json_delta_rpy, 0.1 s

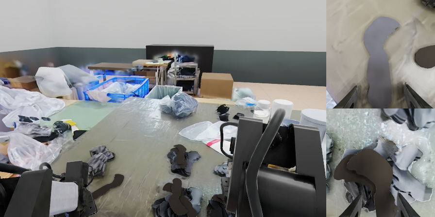R 309 -197 63, 20 3 -98, 15 -99 0, 48. L 199 295 18, 41 44 -80, 74 -68 0, 66. Camera -170 -83 560, 90 22 -37, 23 -97 0

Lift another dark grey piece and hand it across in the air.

{"right": {"grip": 0.54}, "left": {"position": {"x": 0.5, "y": -0.2, "z": 0.3}, "rotation": {"roll": -0.1, "pitch": -0.1, "yaw": -0.1}, "grip": 0.68}}
